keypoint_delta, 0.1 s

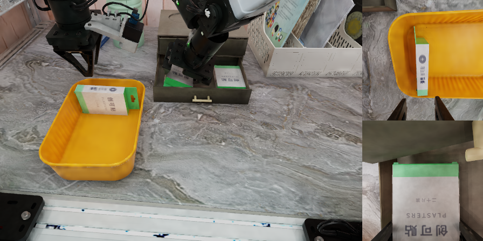R 9 360 548, -32 84 45, 93 37 -4, 71. L -169 266 430, 5 100 6, -3 6 -100, 34. Camera 397, 2 69 73, 100 -3 0

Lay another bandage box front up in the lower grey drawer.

R498505496494491502482497505 L500500500500500495500500504
